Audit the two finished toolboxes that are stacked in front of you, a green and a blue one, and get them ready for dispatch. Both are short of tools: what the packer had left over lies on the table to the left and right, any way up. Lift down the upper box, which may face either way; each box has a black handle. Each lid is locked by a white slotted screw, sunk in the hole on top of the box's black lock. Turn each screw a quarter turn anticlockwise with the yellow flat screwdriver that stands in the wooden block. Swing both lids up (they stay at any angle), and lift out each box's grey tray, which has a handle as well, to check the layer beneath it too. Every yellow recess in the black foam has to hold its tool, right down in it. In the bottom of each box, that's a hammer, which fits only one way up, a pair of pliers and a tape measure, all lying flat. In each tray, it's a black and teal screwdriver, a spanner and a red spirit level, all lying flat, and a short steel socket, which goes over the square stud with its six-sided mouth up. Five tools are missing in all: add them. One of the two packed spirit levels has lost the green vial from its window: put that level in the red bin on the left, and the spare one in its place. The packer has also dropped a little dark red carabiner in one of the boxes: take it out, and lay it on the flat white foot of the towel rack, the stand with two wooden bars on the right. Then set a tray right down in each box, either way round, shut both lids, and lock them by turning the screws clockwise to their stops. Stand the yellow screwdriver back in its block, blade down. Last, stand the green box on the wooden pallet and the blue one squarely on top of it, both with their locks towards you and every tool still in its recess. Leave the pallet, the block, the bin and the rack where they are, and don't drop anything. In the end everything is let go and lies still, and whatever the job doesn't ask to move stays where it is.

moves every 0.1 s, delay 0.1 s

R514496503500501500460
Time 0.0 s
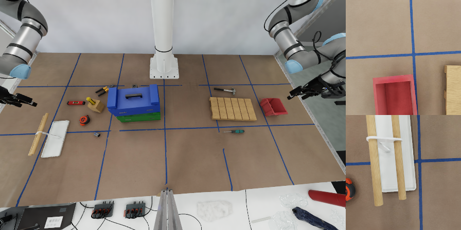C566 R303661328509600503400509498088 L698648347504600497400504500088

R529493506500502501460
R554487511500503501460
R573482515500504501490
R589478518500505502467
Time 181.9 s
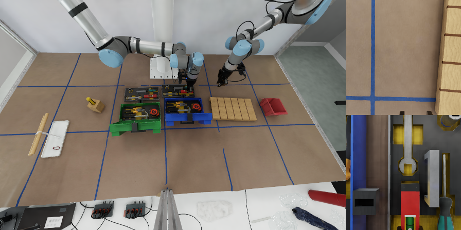C566 R542698392500600500494500600024 L598678395500600500506500400031

R502505501
R502502501
R502501501
R502500501
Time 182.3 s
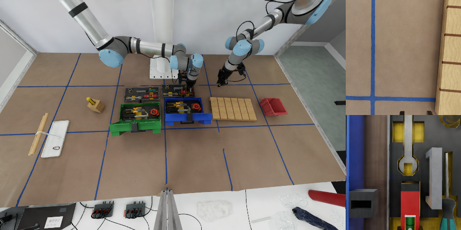C566 R542700392500600500494500600024 L598678395500600500506500400031

R502500501
R502499501
hold
hold
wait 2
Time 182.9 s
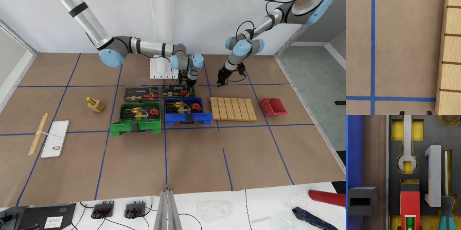C566 R542700392500600500494500600024 L598678395500600500506500400031

hold
R499501500
R498502500
R498503500
R497504500
R497504500
R497505500
R498505500
R498506500
R498506500
R498507500
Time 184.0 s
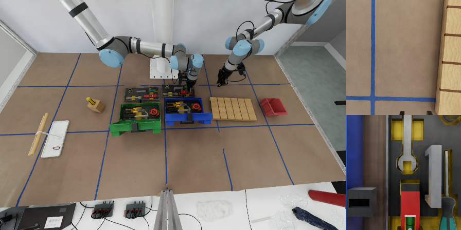C566 R542701392500600500494500600024 L598678395500600500506500400031

R498506500
R498506500
R498506500
R498506500
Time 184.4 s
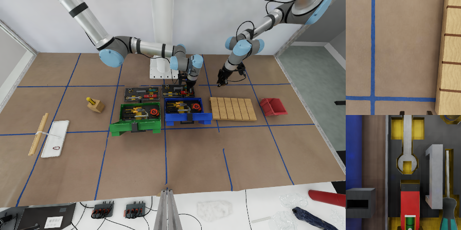C566 R542701392500600500494500600024 L598678395500600500506500400031

R498506500
R498506500
R498506500
R500500500
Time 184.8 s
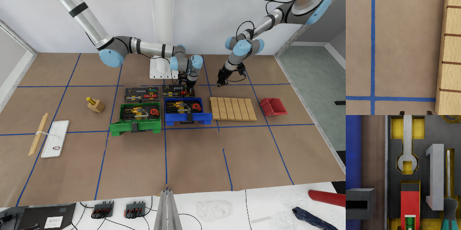C566 R542702392500600500494500600024 L598678395500600500506500400031

R500500500
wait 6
R500496500
R500491500
R500491500
R501492500
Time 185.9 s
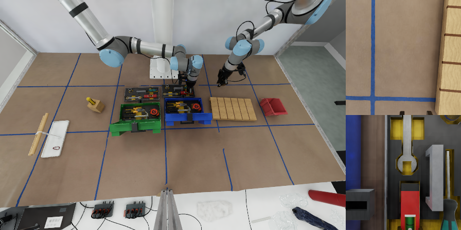C566 R542702392499600500494500600024 L598678395500600500506500400031

R500494499
R500497499
R500498499
R500498499
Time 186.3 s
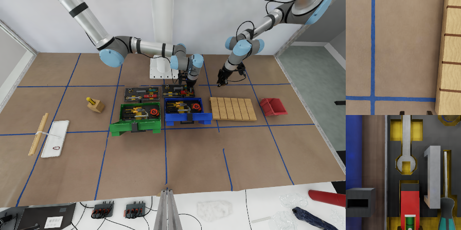C566 R542701393500600500494500600024 L598678395500600500506500400031

hold
hold
hold
hold
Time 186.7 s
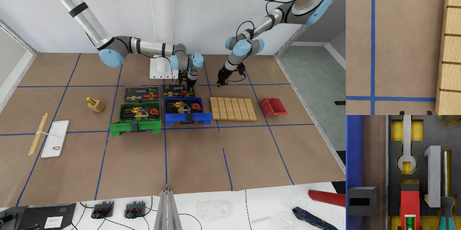C566 R542700392500600500494500600024 L598678395500600500506500400031

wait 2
R499503500
R499503500
R499504500
R499505500500501499490
R498505500
R499505500
R499504501
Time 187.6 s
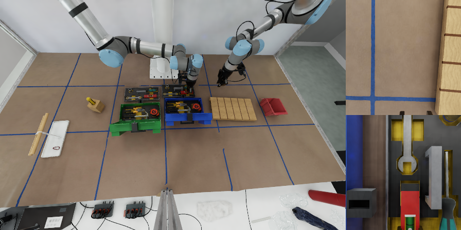C566 R542701392500600500494500600024 L598678395500600500506500400031

R500504501
R500504501
R500504501
R500505501
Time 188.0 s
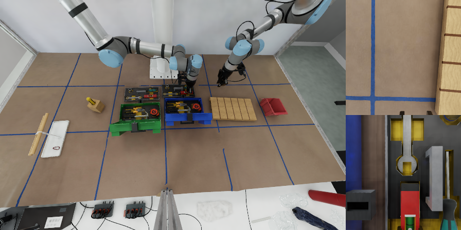C566 R542701392501600500495500600024 L598678395500600500506500400031

R500505501
R500505501
R500505501
R500505501
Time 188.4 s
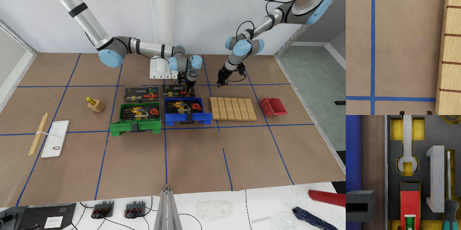C566 R542702392501600500495500600024 L598678395500600500506500400031

R500505501
R500505502
R500504502
R500504502
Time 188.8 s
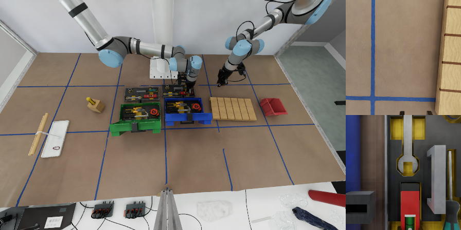C566 R542703392501600500495500600024 L598678395500600500506500400031

R500503502
R500503502
R500502502
R500502502
R500502502
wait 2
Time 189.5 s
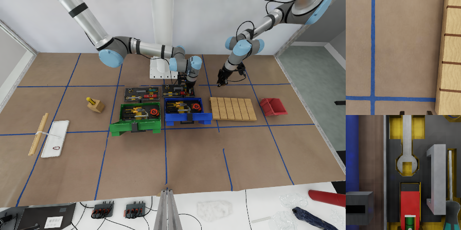C566 R542704392501600500495500600024 L598678395500600500506500400031

hold
R500500500
hold
R500499500
R499498500
R499497500
R499496500
R499496500
R500497500
R500497500
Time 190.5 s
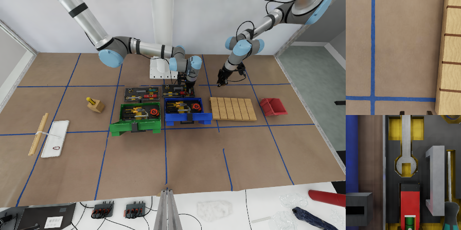C566 R541704392500600500495500600024 L598678395500600500506500400031

R500498500
R500498499
hold
hold
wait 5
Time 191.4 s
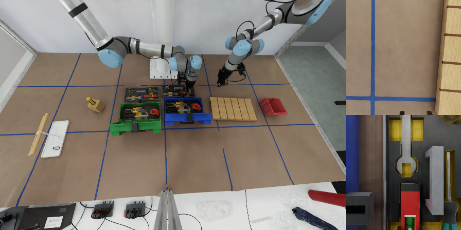C566 R541703392501600500495500600024 L598678395500600500506500400031

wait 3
R500495501
R500489501
R500489501
R500491500
R500495500
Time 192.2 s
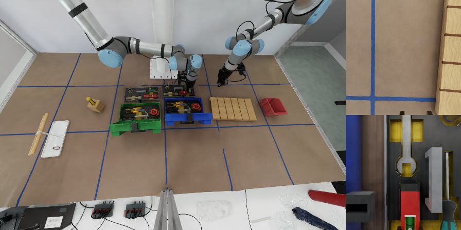C566 R541701392501600500495500600024 L598678395500600500506500400031

R500497500
hold
hold
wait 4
R501501500
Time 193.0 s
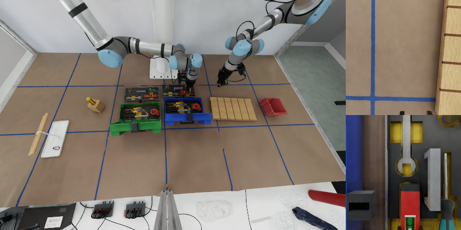C566 R541700392501600500495500600024 L598678395500600500506500400031

R501502500
R502503500
R502504500
R502504500
R503503501
R503503501
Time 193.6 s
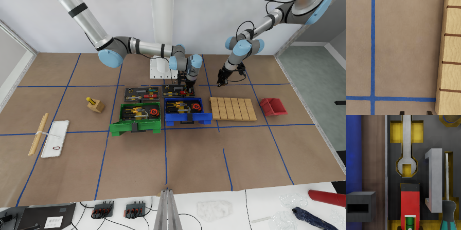C566 R541701392500600500495500600024 L598678395500600500506500400031

R502503501
R502503501
R502502501
R502503501
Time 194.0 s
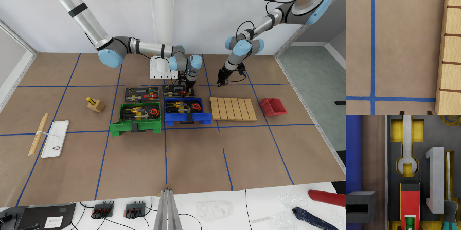C566 R541702392501600500495500600024 L598678395500600500506500400031

R502503501
R502503502
R502503502
R502503502
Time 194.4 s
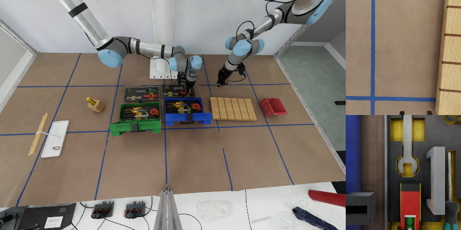C566 R541703392501600500495500600024 L598678395500600500506500400031

R502503501
R502502501
R502501501
R502500501
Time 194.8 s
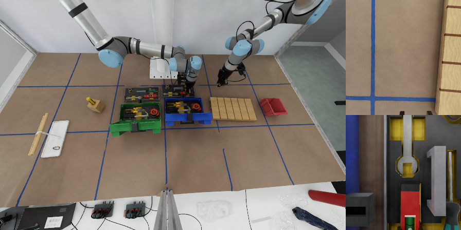C566 R541704392501600500495500600024 L598678395500600500506500400031

R502500501
R502499501
R502499501
hold
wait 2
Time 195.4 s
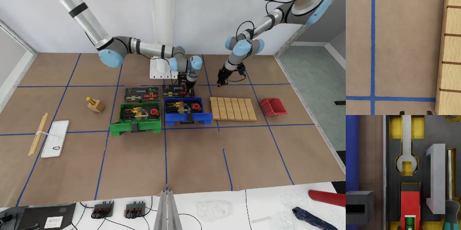C566 R542704392501600500495500600024 L598678395500600500506500400031

hold
hold
R499501500500500500514
R499501500500500500506
R499501500500500500506
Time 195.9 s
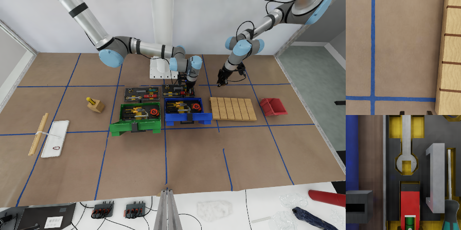C566 R542704392501600500495500600024 L598678395500600500506500400031

R499501500500500500506
R499501500500500500506
hold
hold
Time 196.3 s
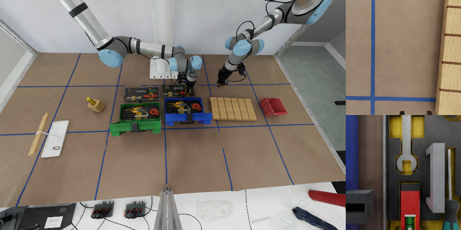C566 R542704392501600500495500600030 L598678395500600500506500400031

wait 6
R501488500
R501477500
R494468500
R488461499
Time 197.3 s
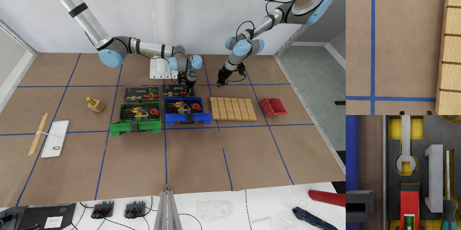C566 R542701393501600500495500600030 L598678395500600500506500400031

R470457497
R453455496500499501500
R434462495
R418469494
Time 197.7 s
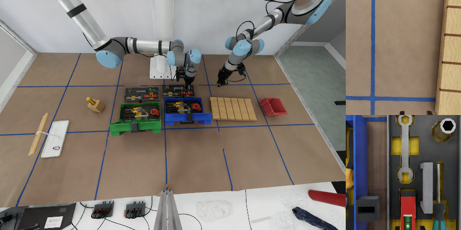C566 R536692392501600500495500600030 L598678395500600500506500400031

R408479494
R401487494500498500500
R398492494
R397496494
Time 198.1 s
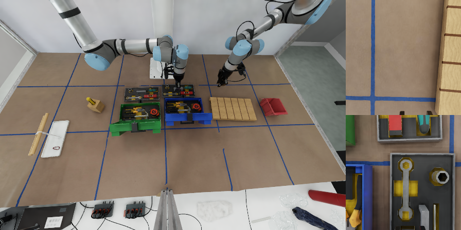C566 R515686391500600500494500600030 L598678395500600500506500400031

R396497494
R396498494500499501500
R396498494
R396498494500498501500
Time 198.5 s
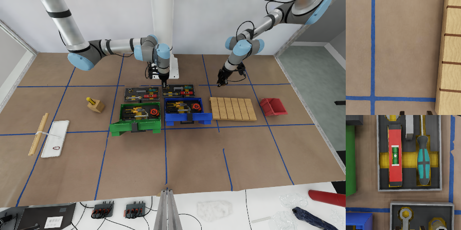C566 R487686389500600500492500600030 L598678395500600500506500400031

R400498495
R404498495
R419500496
R434502496
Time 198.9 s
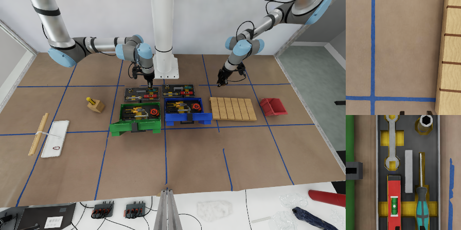C566 R466686388500600500491500600030 L598678395500600500506500400031

R456506497
R473510498
R486509498
R493506499
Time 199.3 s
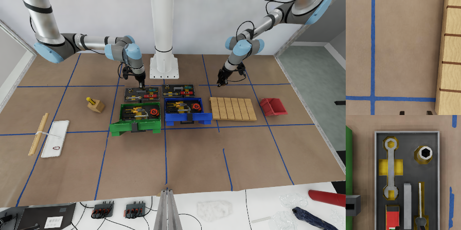C566 R454687387500600500491500600030 L598678395500600500506500400031

R497504499
R498503499
R499502499
hold
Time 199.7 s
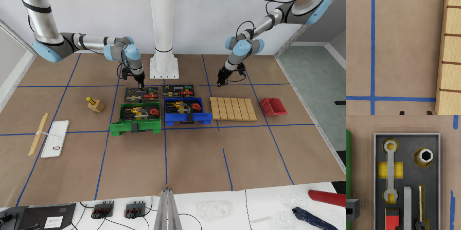C566 R453688387500600500491500600030 L598678395500600500506500400031

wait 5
R494506499500500500505
R487513498500500500505
R485520498500500500505
R484525498500500500505
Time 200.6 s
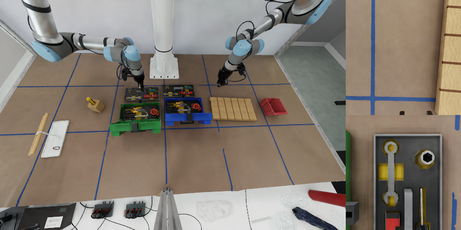C566 R451689387500600500491500600031 L598678395500600500506500400031

R488527499
R492527499
R496521500
R498514501
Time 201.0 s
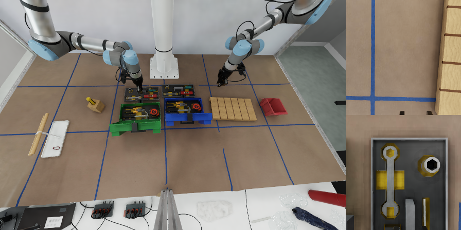C566 R448695386500600500491500600035 L598678395500600500506500400031

R499508501
R500504501
R500502501
hold
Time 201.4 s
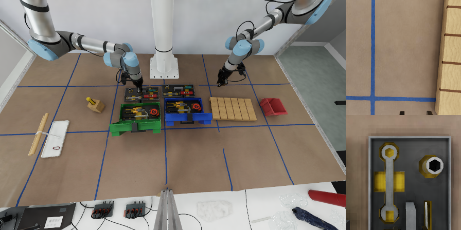C566 R448698386500600500491500600035 L598678395500600500506500400031

hold
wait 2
R500500500500500500466
R500500500500500500466
R500500500500500500466
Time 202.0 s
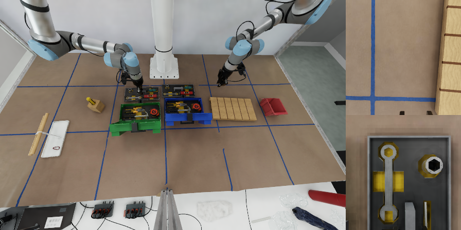C566 R448698386500600500491500600035 L598678395500600500506500400031

hold
R500500500500500500475
R500500500500500500488
R500500500500500500488
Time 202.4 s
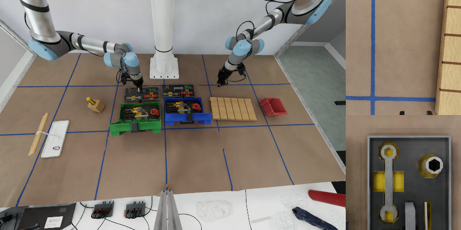C566 R448698386500600500491500600013 L598678395500600500506500400031

R500500500500500500488
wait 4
R500494500
R500488500
R500479500
R501471500
R501460493
R502451487
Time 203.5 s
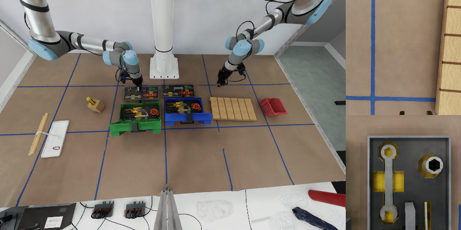C566 R448695386499600500491500600013 L598678395500600500506500400031

R503444472
R504440459
R506448443
R507456432
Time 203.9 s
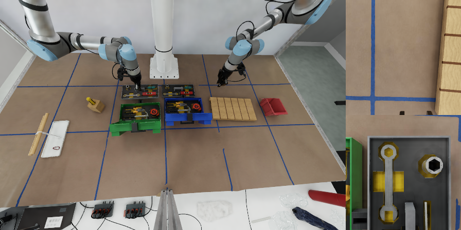C566 R448683381499600500491500600013 L598678395500600500506500400031

R508472423
R507485417
R507501416
R507514417
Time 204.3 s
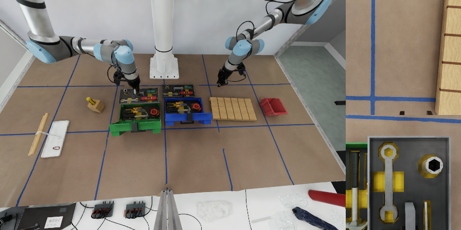C566 R450675361499600500491500600013 L598678395500600500506500400031

R506522429
R505526442
R504525460
R503522475
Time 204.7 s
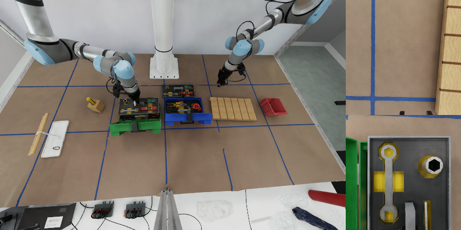C566 R451680346499600500491500600013 L598678395500600500506500400031

R502515486
R501509493
R501504496
R501501498
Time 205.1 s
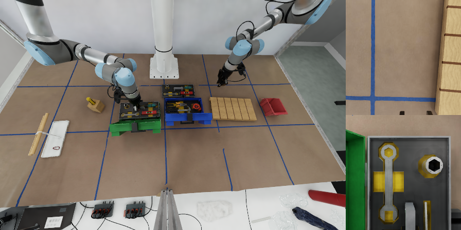C566 R452684342499600500491499600013 L598678395500600500506500400031

R501500498
R501499499
R501499499
R501498499
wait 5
R500501501
hold
R500502501
R500503501
R500504501
R500505501
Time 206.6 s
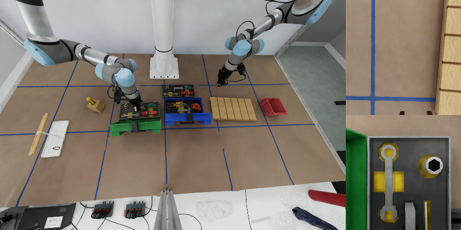C566 R452684341500600500491500600013 L598678395500600500506500400031

R499506500
R499506500
R499506500
R499506501
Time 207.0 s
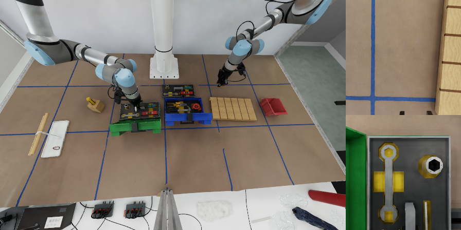C566 R452685341500600500491500600013 L598678395500600500506500400031

R499506501
R499506501
R499506501
R499506501
